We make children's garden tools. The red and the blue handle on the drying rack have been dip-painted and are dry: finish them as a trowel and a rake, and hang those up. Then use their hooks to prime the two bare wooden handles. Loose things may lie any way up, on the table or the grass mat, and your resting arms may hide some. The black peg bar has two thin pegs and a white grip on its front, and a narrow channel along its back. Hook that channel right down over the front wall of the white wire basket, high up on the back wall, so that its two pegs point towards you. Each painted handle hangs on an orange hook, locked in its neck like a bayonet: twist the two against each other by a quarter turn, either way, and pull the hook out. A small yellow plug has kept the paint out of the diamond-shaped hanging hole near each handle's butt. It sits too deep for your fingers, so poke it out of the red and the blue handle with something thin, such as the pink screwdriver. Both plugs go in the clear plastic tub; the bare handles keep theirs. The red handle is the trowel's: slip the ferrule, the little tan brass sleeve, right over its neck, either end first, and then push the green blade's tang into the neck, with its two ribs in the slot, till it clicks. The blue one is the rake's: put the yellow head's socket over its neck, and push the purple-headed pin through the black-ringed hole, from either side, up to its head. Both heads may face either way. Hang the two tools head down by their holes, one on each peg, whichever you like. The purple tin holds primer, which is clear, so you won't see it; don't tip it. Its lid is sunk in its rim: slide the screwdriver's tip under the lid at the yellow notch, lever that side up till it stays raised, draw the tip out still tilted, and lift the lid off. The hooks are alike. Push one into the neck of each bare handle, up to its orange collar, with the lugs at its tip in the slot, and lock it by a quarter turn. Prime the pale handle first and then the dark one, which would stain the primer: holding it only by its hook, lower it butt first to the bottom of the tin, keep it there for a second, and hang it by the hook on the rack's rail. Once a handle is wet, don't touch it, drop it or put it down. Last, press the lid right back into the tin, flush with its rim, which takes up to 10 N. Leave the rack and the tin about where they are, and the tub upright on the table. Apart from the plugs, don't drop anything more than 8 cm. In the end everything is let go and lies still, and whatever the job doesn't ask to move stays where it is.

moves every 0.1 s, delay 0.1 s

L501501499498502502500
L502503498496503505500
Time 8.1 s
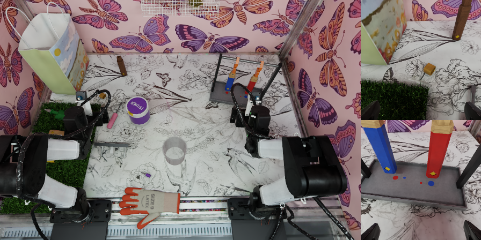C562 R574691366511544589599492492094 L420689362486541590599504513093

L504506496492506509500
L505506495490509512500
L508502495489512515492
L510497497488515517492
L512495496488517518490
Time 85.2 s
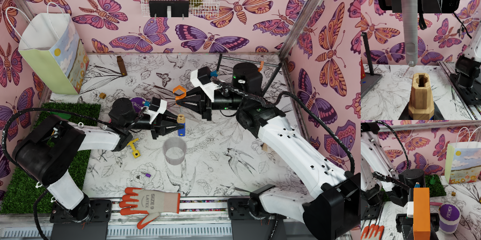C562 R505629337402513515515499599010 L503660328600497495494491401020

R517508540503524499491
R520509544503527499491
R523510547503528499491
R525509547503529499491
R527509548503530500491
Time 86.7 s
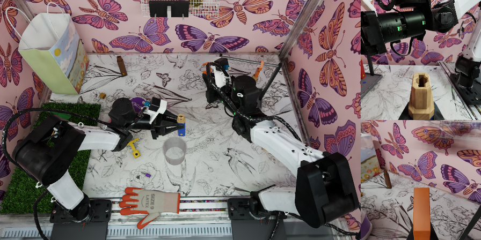C562 R529646373454514588588494547010 L503660328600497495494491401020

R539514532504531503491
R538513529505531503491
R537515526505530503491
R535516523504529503491
R526510516504522502491
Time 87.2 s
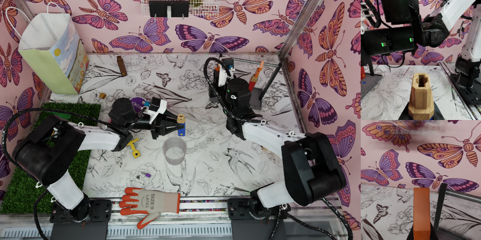C562 R541655383489511599599494512010 L503660328600496495494491401020

R523508513504519502491
R520506513504516502491
R516507511503513502491
R513506513502510501491
R510501514502507501491
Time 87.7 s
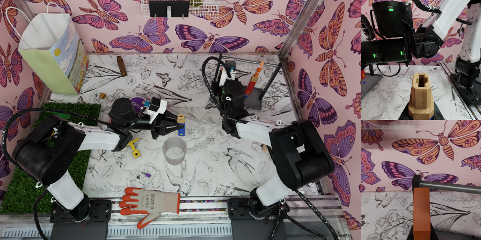C562 R546660386505510599600495496010 L503660328600496495494491401020

R509499515502506501491
R508498516502505501491
R507497514502504501491
R509497515502504501491
R509496515502504501491
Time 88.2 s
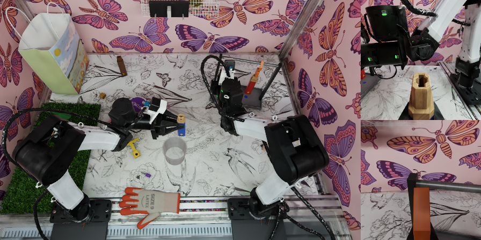C562 R547661389507511599600495493010 L503660328600496495494491401020

R508495515502504501491
R505495512502503501491
R504497509502503501491
R504498507
R505499507
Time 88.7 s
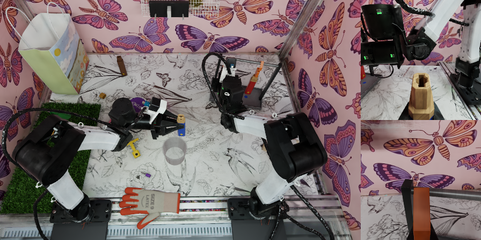C562 R548661391508510599600495492010 L503660328600496495494491401020

R505498507
R504498506
R503497504
R502497502
R501498501
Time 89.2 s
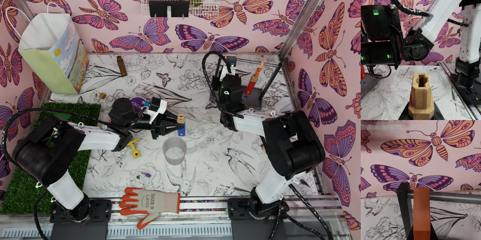C562 R549660392510509599599496490010 L503660328600496495494491401020

hold
hold
hold
R505501501
R509501502499502499491
R516501504499503499491
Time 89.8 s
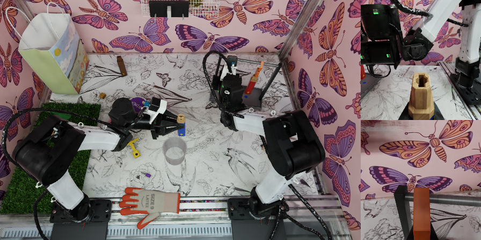C562 R551660393512509599599496488010 L503660328600496495494491401020

R519501505499504499491
R523502505499505499491
R524503505499505499491
R522503505499504499491
R520502505499504499491
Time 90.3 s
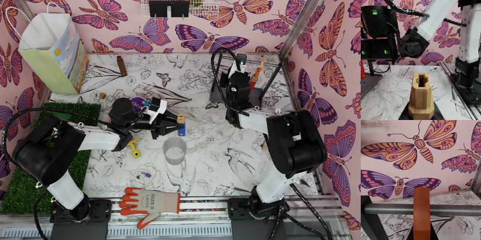C562 R560660395520508598598496480010 L503660328600496495494491401020

R518501505499503499491
R516500504500503499491
R510501503
R504504502
R501504502501499500491
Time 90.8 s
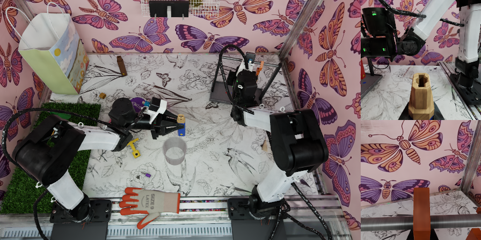C562 R567660396526508596597496475010 L503660328600496495494491401020

R499507501
R498508500
R496509498
R496510497499498499491
R496513496498498499491
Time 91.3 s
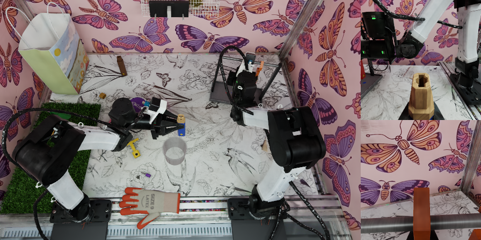C562 R567661397526506596597497474010 L503660328600496495494491401020

R496517495497498499491
R496517494496498499491
R496515494496498498491
R497512494497498499491
R497511495497498499491
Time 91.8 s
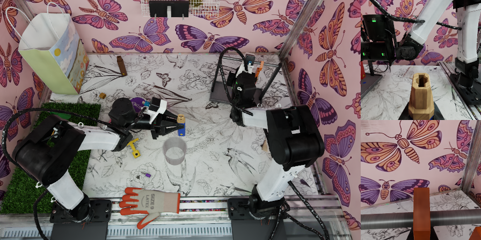C562 R567663397526506596597497474010 L503660328600496495494491401020

R498511495497498499491
R497511495497498499491
R497510496497498499491
R498505498
R498502499
R498502499
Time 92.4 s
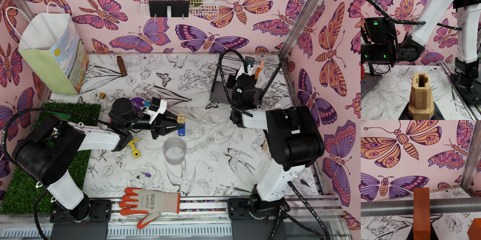C562 R568665396526508596597496474010 L503660328600496495494491401020

R498502499
R499502499
R499502499
hold
hold
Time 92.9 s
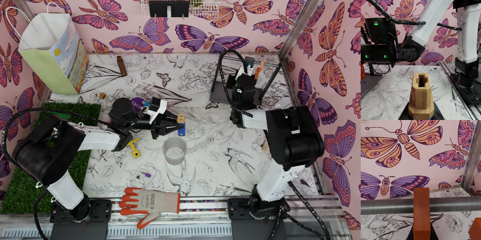C562 R567665396525508596597496475010 L503660328600496495494491401020

R500501500499500499528
R500501500499500499528
R500501500499500499522
hold
R501497500
R501497500
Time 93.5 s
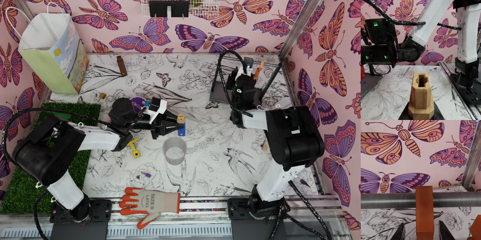C562 R567666396525510596597495476036 L503660328600496495494491401020

R501496500
R501496500
R500496500
R500496500
R500497500
R500497500
R500497500
R500497500
R500497500
R499497496 L497499503499500500490
R499497491501501501500 L494498505498499501490
R497496480 L487490512497498501490
R496496472 L480483518497496502490
R493501471498502500500 L476476523497494501490
R491506475495502500500 L475471525497494501490
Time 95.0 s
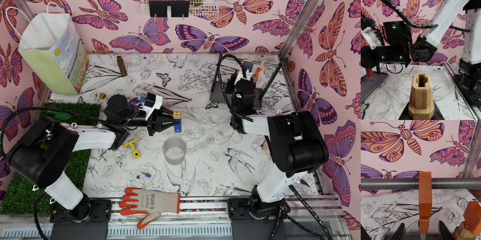C562 R565665388524510597597494477036 L497656333600497501501490401020

R490512479492501500500 L477472524497494501490
R485519481487500499500 L476473523497494501490
R480523482484499498500 L475474522496494501490
R475525483482498498500 L474473523496494501490
R483521488486499498500 L483481516496496501490
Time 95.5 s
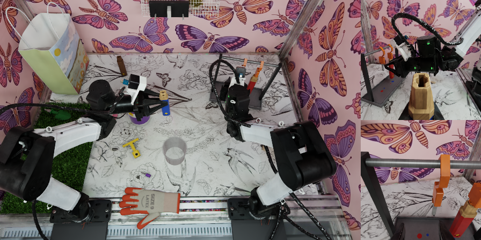C562 R556668381520520596598490482036 L487644343599496513513491401020

R483516490487499498500 L483480515497496501490
R479511491488499498500 L481480516496494501490
R471508489487497498500 L474473521497492501490
R478505492490498499500 L479476517498494501490
R481507489489499499500 L480476516499494501490
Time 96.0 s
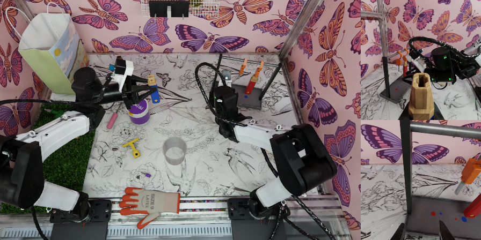C562 R545672377513533593599486491036 L479635350597497523523490403020

R480509487487499498500 L479478516498493501490
R471508485486497497500 L473474520498490500490
R479505489489498498500 L479477515499493500490
R480508486488498497500 L480475514500493500490
R477512483486497496500 L479475515499492500490
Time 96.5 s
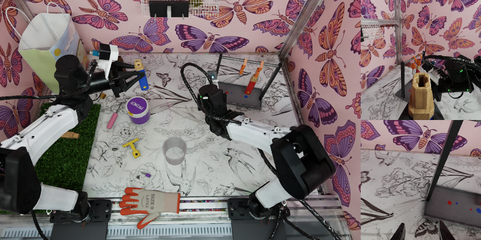C562 R535673374508544589599484499036 L472627355595497532531489406020

R470511481485496496500 L476473517500491500490
R466511479484495496500 L478473515501491500490
R467517478482495495500 L482476511501493500490
R467522476481495494500 L484479510501494500490
R466523474480494494500 L487482508501495500490
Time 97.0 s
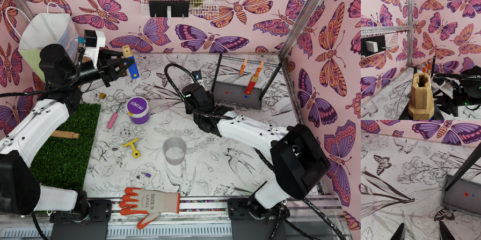C562 R519672368501556583598482511036 L465619360591497541541490409020

R466522472481494494500 L489484506501496500490
R466520472481494494500 L491486505501496500490
R467520471481494494500 L493489503
R467520471481494494500 L495490503
R468521470481494494500 L497490502
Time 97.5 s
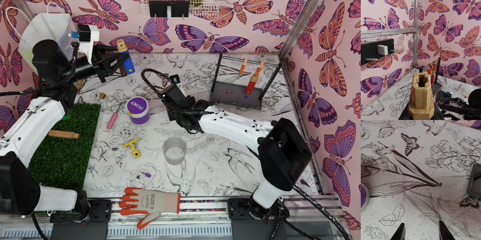C562 R503674360494570572595483525036 L463617361590497544544490411020

R481519477485496494500 L497491502
R482519476485496494500 L498491501
R480519474485496494500 L498491501
R470518471484495494500 L498492501
R478517476487496495500 L498495501
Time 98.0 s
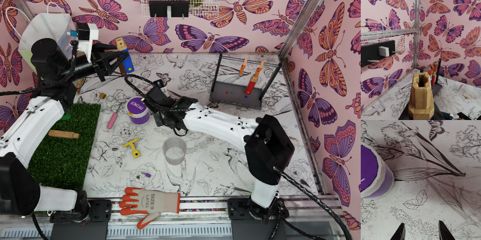C562 R490676353490579561592485536036 L463615362589496545545491411020

R481519474487496494500 L498498501
R482520473486496494500 L499500500
R474520470485496495500 L500501500
R480519474487496495500
R483522472487497494500
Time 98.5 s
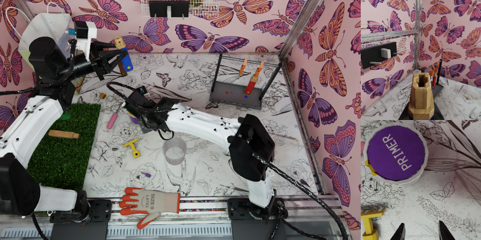C562 R479678346486585551589488544036 L462615362589496546545491411020

R485525471486497494500
R478527468485497495500
R486524473487497495500
R488526474488498494500
R492526477488499494500
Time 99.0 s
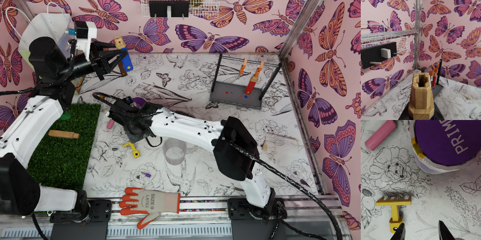C562 R469684336483591539586494551036 L462615362589496546545491411020

R490526478489499494500
R492525478489498494500
R495523480491499494500
R498521484492500494500
R499519486493500494500
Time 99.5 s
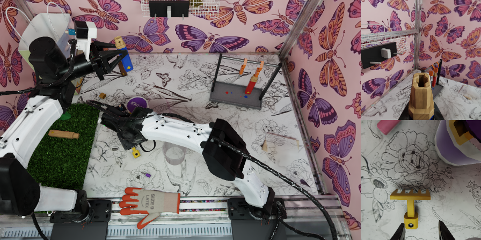C562 R463688331483593531584497554036 L462615362589496546545491411020

R500519488493500494500
R501519488494500494500
R503517490495500494500
R503517490495500494500
R502517490495500494500
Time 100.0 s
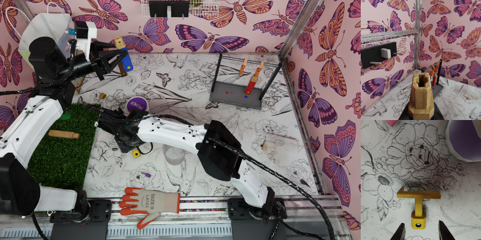C562 R461691329483594528583498555036 L462615362589496546545491411020

R502517491495500494500
R504516492495501494500
R505514493496501494500
R506513494496501495500
R506512494496501495500
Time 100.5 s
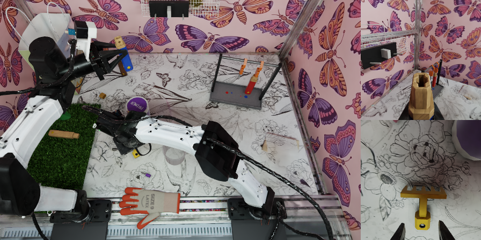C562 R460692328483595527583499556036 L462615362589496546545491411020

R506513494496501495500
R505511495497501495500
R504508497498501496500
R503503498
hold
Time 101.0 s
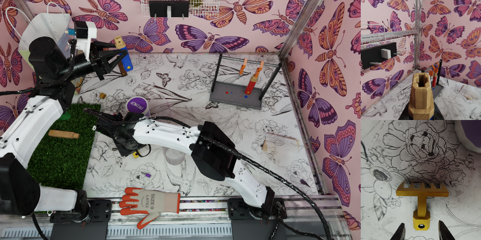C562 R461695327488596524583497555036 L462615362589496546545491411020

hold
hold
R499498501
R499498501
R499498501
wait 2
R498503502501500501500
R496506504501501502500
R496514505501502501500
R497519506
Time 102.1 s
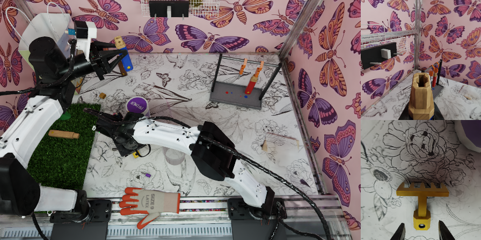C562 R461695327487596524584498555036 L462615362589496546545491411020

R499523506
R501524506
R503522506500502498500
R504521505
R504520505
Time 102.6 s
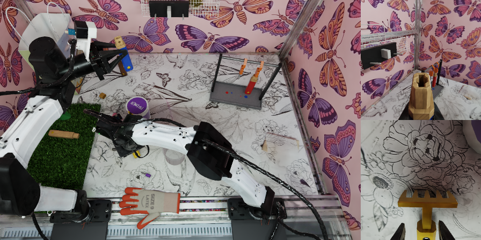C562 R459699328486596524584498554036 L462615362589496546545491411020

R505520504
R506520504500501497500
R507519504499501497500
R506516503500501497500
R506513504
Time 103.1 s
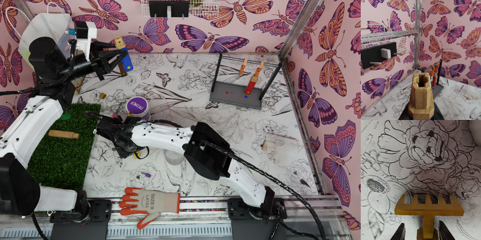C562 R459703328487596524584498554036 L462615362589496546545491411020

R506511504
R506510504
R506511503
R506509503
R504507503
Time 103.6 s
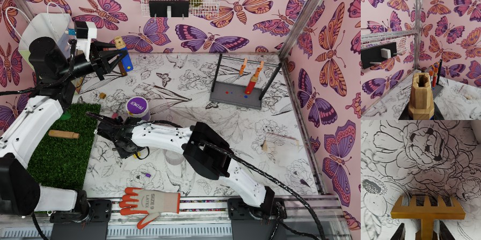C562 R460705328488596524584497554036 L462615362589496546545491411020

R503503503
R501500502
hold
hold
hold
